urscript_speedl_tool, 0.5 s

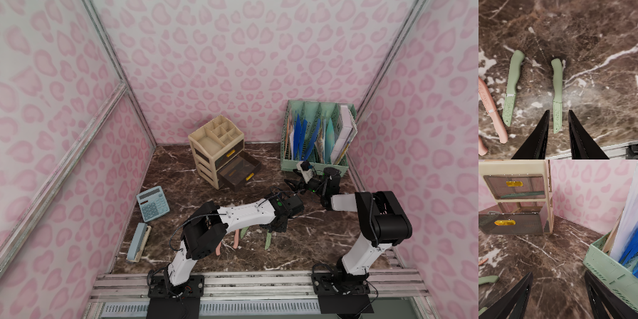R 234 766 536, -72 27 64, 67 2 74, 75. L 128 820 328, 6 97 22, 96 0 -26, 30. Camera 884, -1 77 64, 100 1 0

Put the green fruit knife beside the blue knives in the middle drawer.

speedl(in_tool([0.000, 0.000, 0.000, 0.00, 0.00, 0.00]), a=5) # right
rq_move(54) # right
speedl(in_tool([-0.003, 0.005, 0.049, 0.00, 0.01, 0.04]), a=5) # left
rq_move(153) # left
